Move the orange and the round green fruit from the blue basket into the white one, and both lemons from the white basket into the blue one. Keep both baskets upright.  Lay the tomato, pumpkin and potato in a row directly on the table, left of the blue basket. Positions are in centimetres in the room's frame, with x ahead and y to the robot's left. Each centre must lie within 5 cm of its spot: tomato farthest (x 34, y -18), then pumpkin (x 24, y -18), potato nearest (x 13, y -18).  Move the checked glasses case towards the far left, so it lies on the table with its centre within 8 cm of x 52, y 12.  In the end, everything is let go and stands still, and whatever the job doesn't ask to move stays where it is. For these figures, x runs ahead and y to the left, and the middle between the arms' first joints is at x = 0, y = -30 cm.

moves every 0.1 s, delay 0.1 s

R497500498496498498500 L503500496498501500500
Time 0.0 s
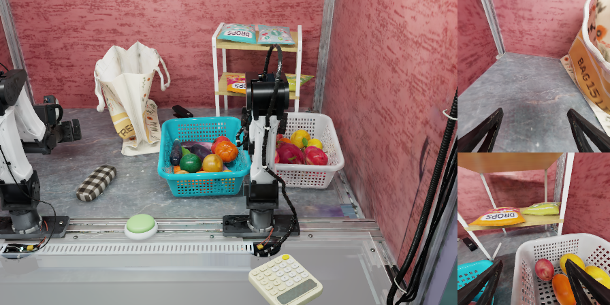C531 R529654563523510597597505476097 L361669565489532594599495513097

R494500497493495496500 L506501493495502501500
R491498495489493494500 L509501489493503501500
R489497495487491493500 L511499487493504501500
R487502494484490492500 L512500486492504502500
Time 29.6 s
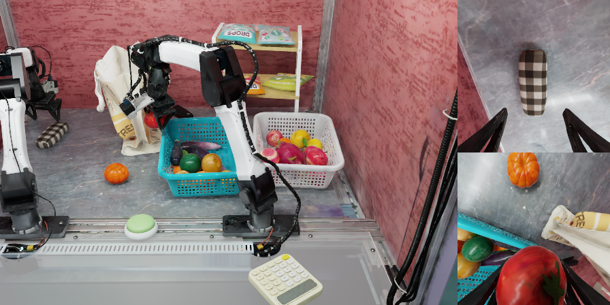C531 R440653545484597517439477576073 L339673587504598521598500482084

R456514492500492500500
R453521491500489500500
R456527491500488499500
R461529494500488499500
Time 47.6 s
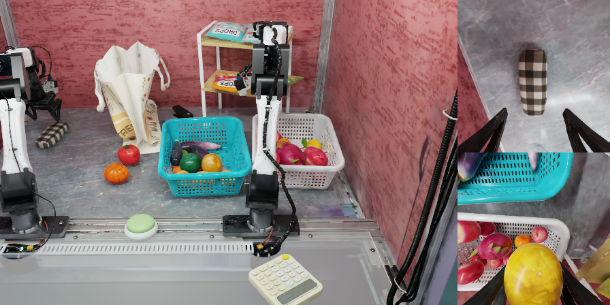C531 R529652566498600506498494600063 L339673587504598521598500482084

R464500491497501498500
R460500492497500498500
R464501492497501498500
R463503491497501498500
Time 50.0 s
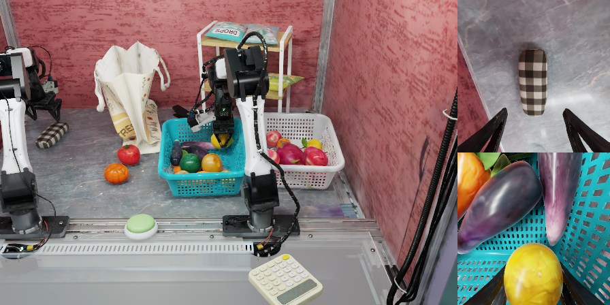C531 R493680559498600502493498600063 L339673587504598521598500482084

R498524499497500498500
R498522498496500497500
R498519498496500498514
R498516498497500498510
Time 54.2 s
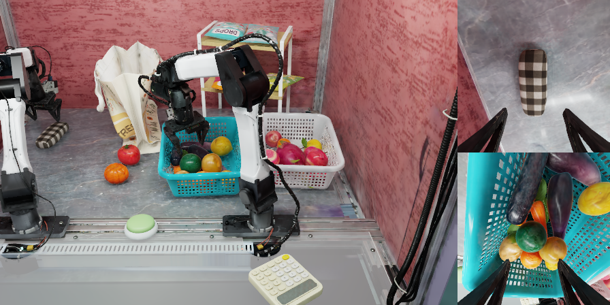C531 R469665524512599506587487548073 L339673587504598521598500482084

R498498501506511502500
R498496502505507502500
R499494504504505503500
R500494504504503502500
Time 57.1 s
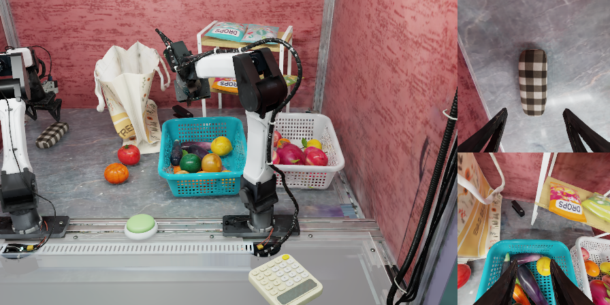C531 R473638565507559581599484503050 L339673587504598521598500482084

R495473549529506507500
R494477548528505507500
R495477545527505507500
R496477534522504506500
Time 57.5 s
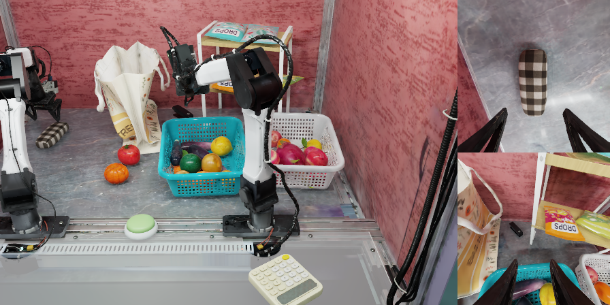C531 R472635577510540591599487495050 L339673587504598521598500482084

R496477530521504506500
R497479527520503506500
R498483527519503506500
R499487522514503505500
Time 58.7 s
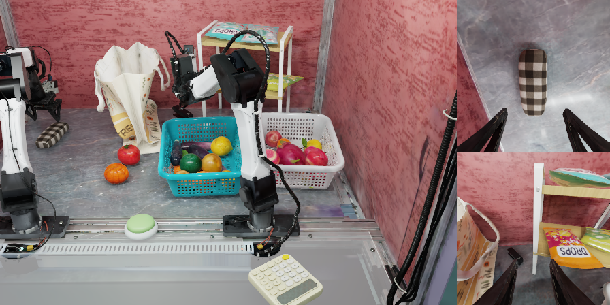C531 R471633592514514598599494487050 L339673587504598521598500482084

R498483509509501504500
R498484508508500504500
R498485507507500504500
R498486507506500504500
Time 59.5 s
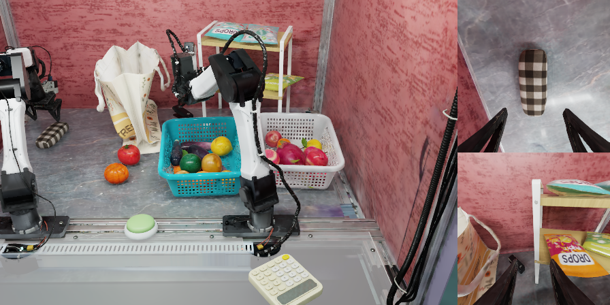C531 R471630595514508599599499486050 L339673587504598521598500482084

hold
hold
R500502500
R500502500
R500502500
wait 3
R504502513
R508503527
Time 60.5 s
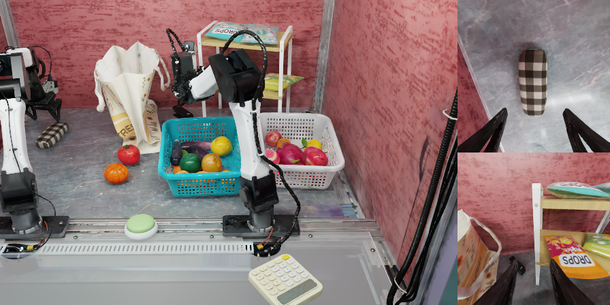C531 R471629595515507599599499485050 L339673587504598521598500482084

R509504536
R508506536
R502506529498497499500
R498505524498496499500
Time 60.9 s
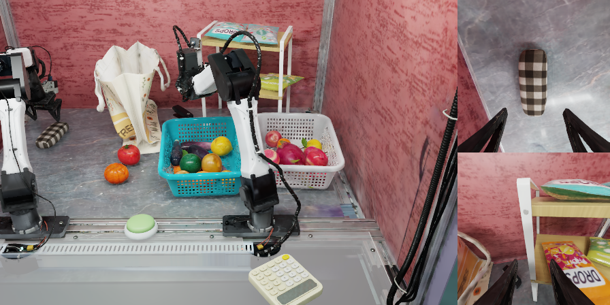C531 R475629606518506598598500482050 L339673587504598521598500482084

R497505518498496499500
R497505514498497499500
R497505507498497499494
R496505503498498499494
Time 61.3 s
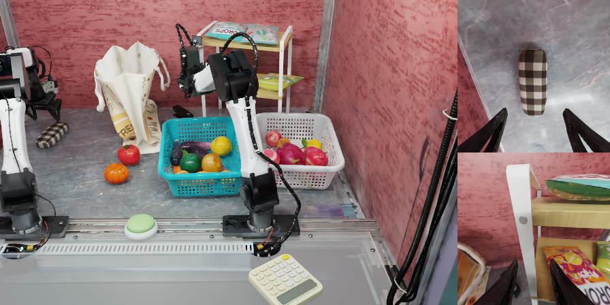C531 R476630612516506599599500484049 L339673587504598521598500482084

R496504500498498499488
R496503500498498499488
R496503500498498499488
R496503500498498499488
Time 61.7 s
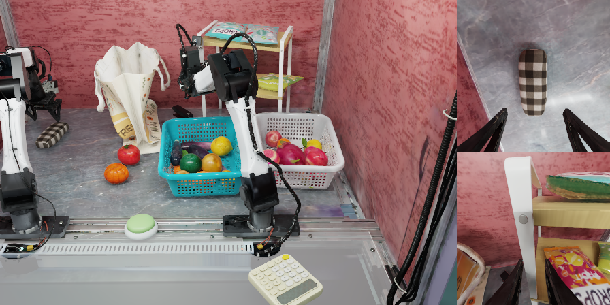C531 R476630613516506599599500484033 L339673587504598521598500482084

R497503500499498500488
R497502500499499500488
R498501500500499500488
R499501500500500500490
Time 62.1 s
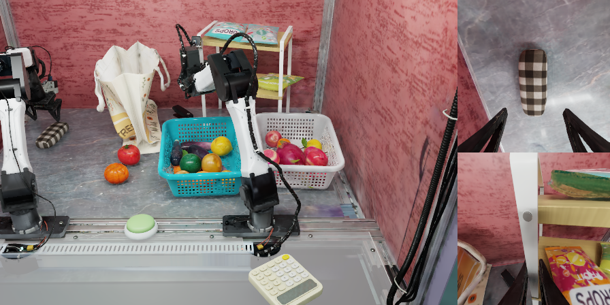C531 R475631613514507599599499486016 L339673587504598521598500482084

R499500500500500500492
R499500500500500500495
R500500500500500500495
R502500499500500500504
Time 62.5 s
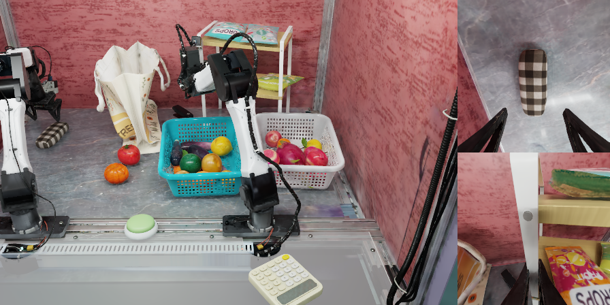C531 R475631613514507599599499486014 L339673587504598521598500482084

R504500497
R507500495
R510500492
R515500489500499500500
R519500486
R523501484
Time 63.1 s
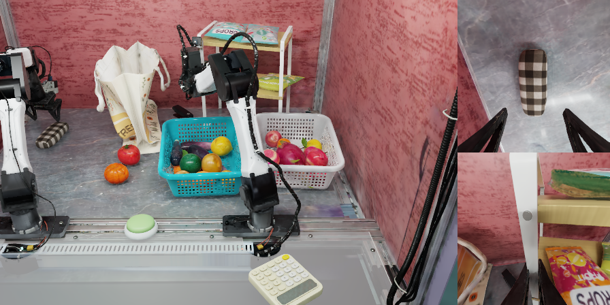C531 R476631612512506599599500488014 L339673587504598521598500482084

R526501484499501500500
R529500485
R530500487499503500500
R529500489499504500500
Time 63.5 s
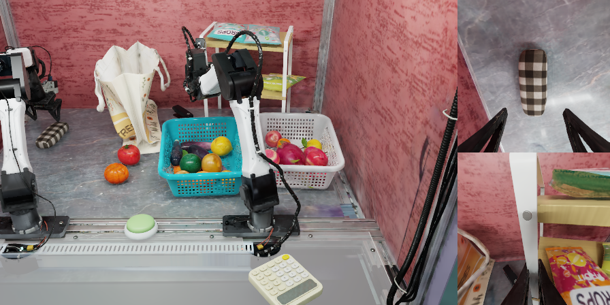C531 R477631608507506600600500493014 L339673587504598521598500482084

R529500490499505500500
R530500490499506500500
R531500490499506500500
R532500490499507500500
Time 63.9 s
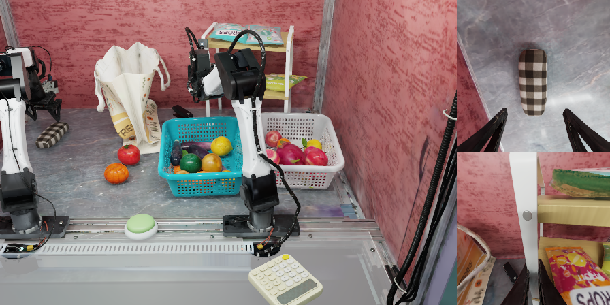C531 R479631607504506600600500496014 L339673587504598521598500482084

R532500490499507500500
R531500492499508500500
R529500493499508500500
R528500495499509500500
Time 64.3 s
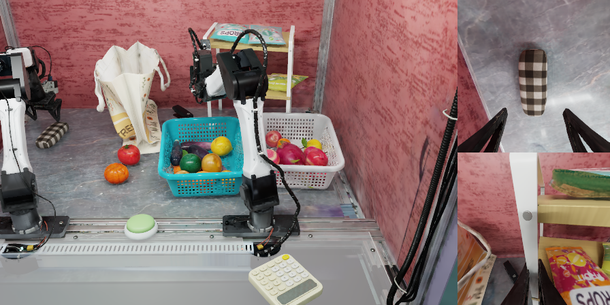C531 R480631605503507600600499497014 L339673587504598521598500482084

R528500495499509500500
R528500495499509500500
R528500495499509500500
R526500496499509500500
R523500498499508500500
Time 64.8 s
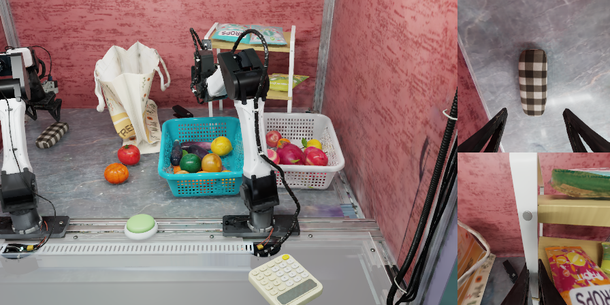C531 R482631604503507600600499497014 L339673587504598521598500482084

R518500499500508500500
R513500499500506500500
R509499499500505500500
R505500499500503500500
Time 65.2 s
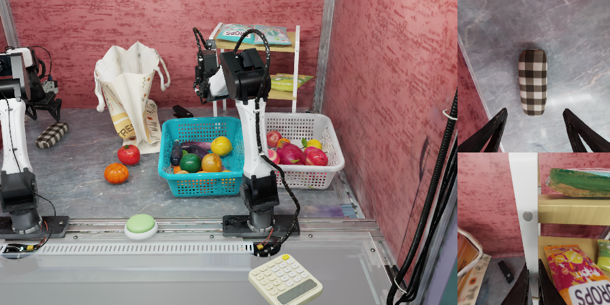C531 R486631604507507599600500493014 L339673587504598521598500482084

R504500500
hold
hold
hold
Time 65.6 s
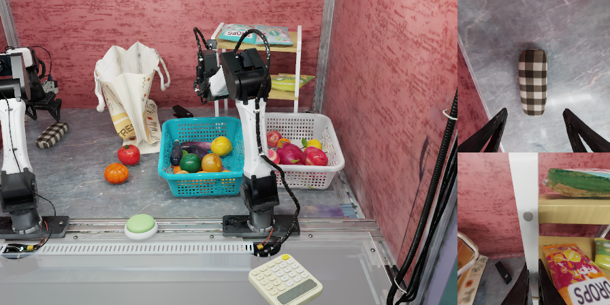C531 R487631604510508599599499490014 L339673587504598521598500482084

R498499500
R497499500
R496499500
R496500500
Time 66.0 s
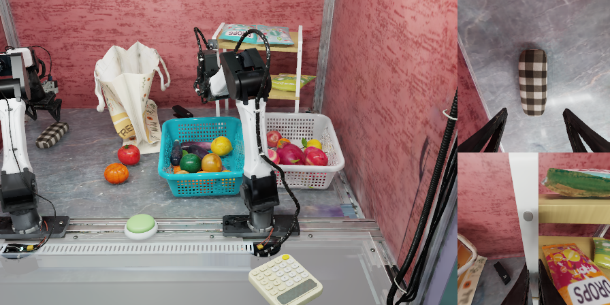C531 R488631604511508599599499489014 L339673587504598521598500482084

R496499500
R496499500
R496499500500499500537
R496500500500499500537
R492499500501497500523
R479498500501492500500
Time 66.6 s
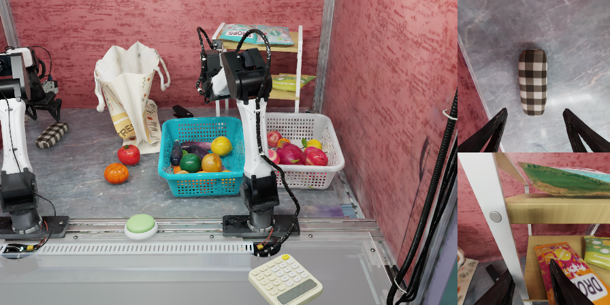C531 R493631604518508598598499483050 L339673587504598521598500482084

R480498500501492500500
R483498500501493501500
R483497488501494501500
R485497475501495500500
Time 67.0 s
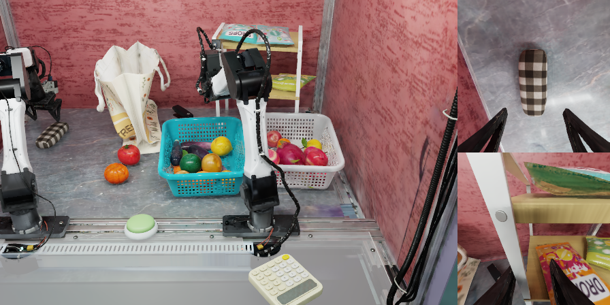C531 R491631604515508598599499485050 L339673587504598521598499482084

R488494463502497501500
R493485458504499501500
R497481470505501502500
R499485474500501501500
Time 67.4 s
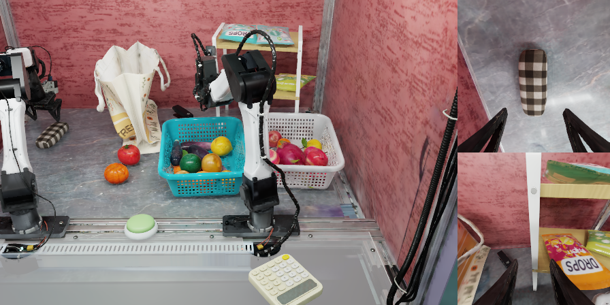C531 R486633592510511599600497491050 L339673587504598521598499482084

R500492475494500499500
R498502471487499497500
R497507468482498496500
R496514468479498496500
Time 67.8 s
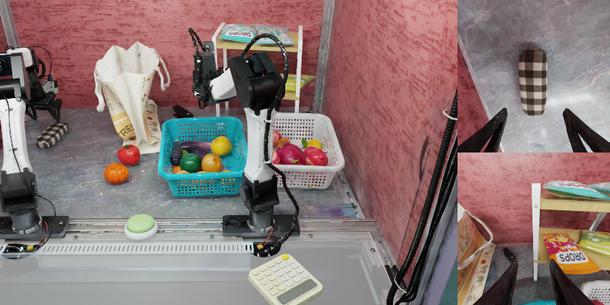C531 R485628584508513599600497493050 L339673587504598521598499482084

R496520468477498495500
R496521469477498495500
R495518468477498495500
R495518467476498495500
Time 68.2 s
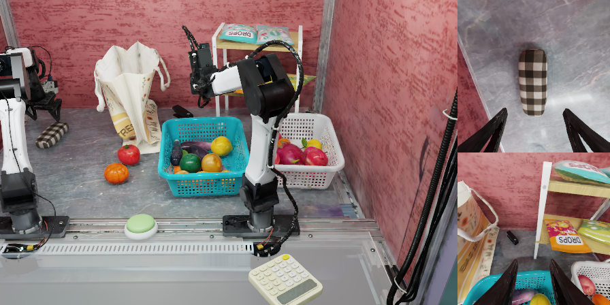C531 R483631574505532595600491498050 L339673587504598521598499482084

R494518465475497494500
R494523462474497494500
R494527459472496494500
R494530457471496494526
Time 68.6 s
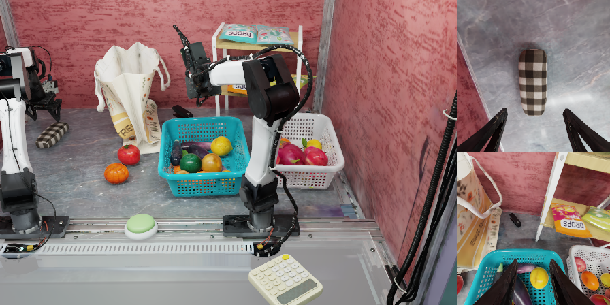C531 R479635564503551586599486505050 L339673587504598521598499482084

R494531457471496493526
R494533457470496493514
R493537457470496492500
R494540457469497492500
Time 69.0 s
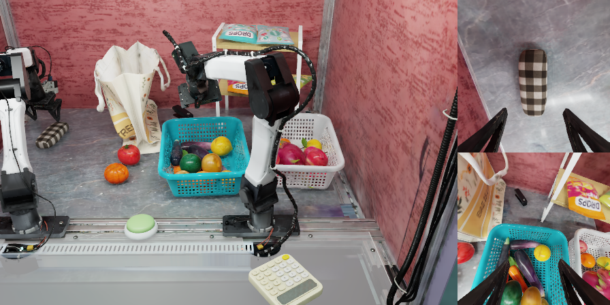C531 R476641553501570571598484515075 L339673587504598521598499482084

R494541456468497491500
R494538456468497492500
R494536455469496492500
R496534456470497492500
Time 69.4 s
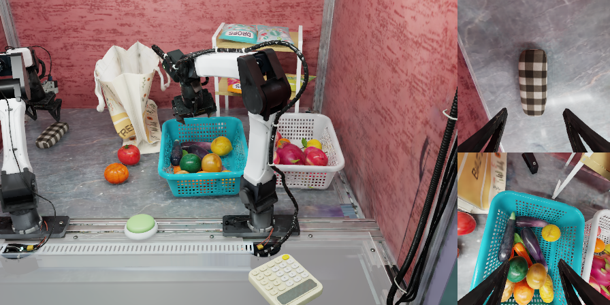C531 R472651542503587550595483524075 L339673587504598521598499482084

R497530460473497492500
R498524465476498493500
R501517474483499494500
R502513477485500495500
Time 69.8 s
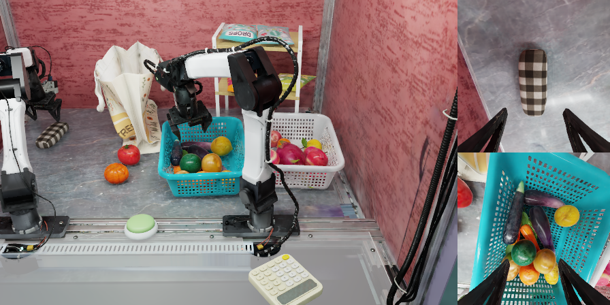C531 R470659533505595531593485532075 L339673587504598521598499482084

R502512480486500495500
R502513481486500494500
R502513481487499494500
R502511482488499494500
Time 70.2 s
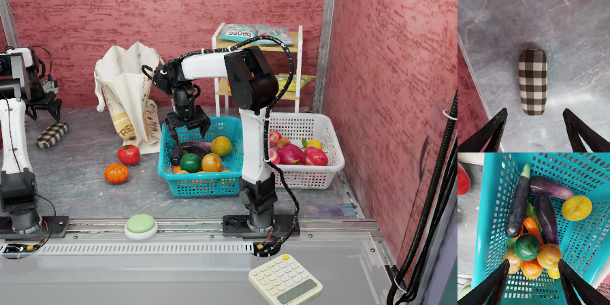C531 R469662529506597522593486535075 L339673587504598521598499482084

R503509483489500495500
R503510484489500495500
R503510484489500494500
R504508486490500494500
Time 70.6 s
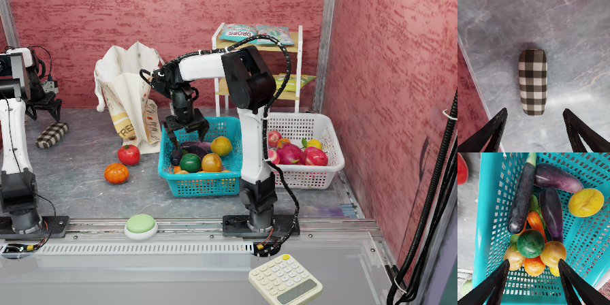C531 R468663527506598517592488537075 L339673587504598521598499482084

R505506488492500495500
R506504490493501495500
R506504491494501495500
R506503491494501495500
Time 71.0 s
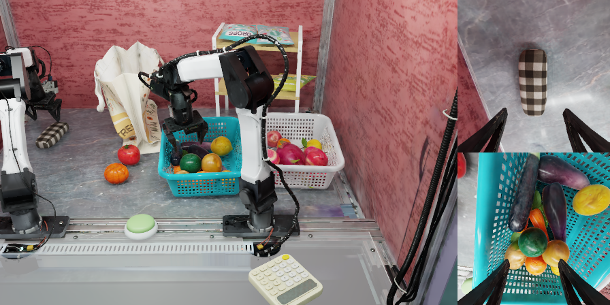C531 R467664526507599515592488538075 L339673587504598521598499482084

R506503491494501495500
R506503492495501496500
R505503493496500497500
R503502495497500498500
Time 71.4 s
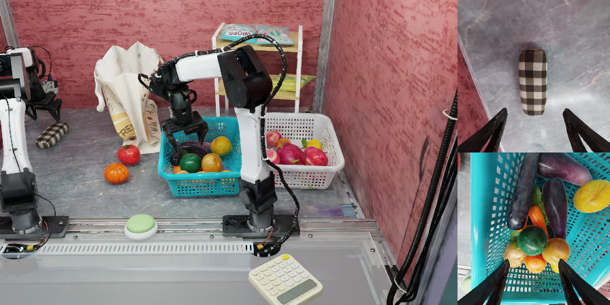C531 R468665525509599511592487538075 L339673587504598521598499482084

R502501498
hold
hold
hold
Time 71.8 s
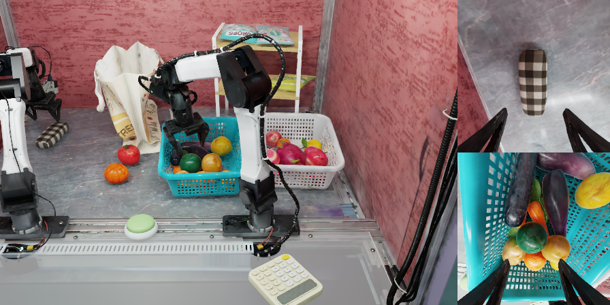C531 R469665523511599509592487538075 L339673587504598521598499482084

hold
R498503503501496507519
R496506504501491514519
R496509504501487520510
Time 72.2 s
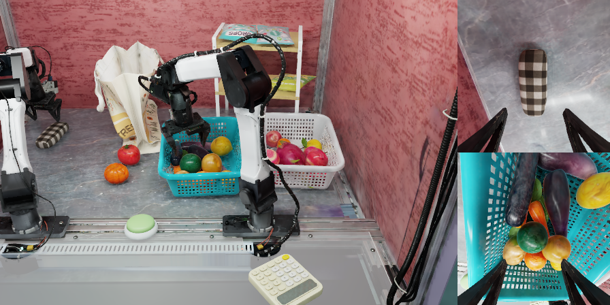C531 R468666523509599508591489539089 L339673587504598521598499482084

R495506507503485524500
R490510509504486523500
R487517510504486520500
R486525508504490514500
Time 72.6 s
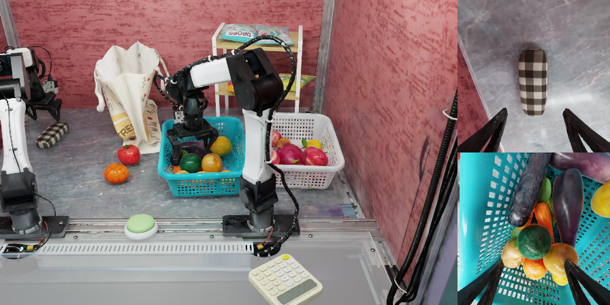C531 R470670523491599507588505548094 L339673587504598521598499482084

R489530508504493510500
R491527507504495507500
R493525507503497505500
R495520506503498504500
